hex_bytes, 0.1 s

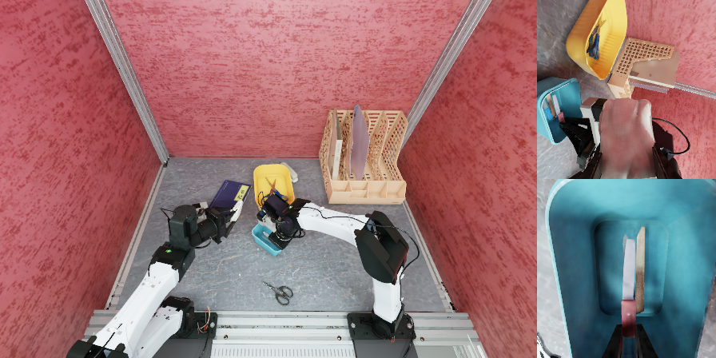R 52 829 388, -16 98 9, 62 3 78, 10. L -100 669 404, 67 31 67, 8 -93 35, 37. Camera 885, 1 77 64, 100 -2 0

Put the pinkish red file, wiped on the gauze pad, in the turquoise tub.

7FB7FF7FD800800800FFF800800800800800800FFF
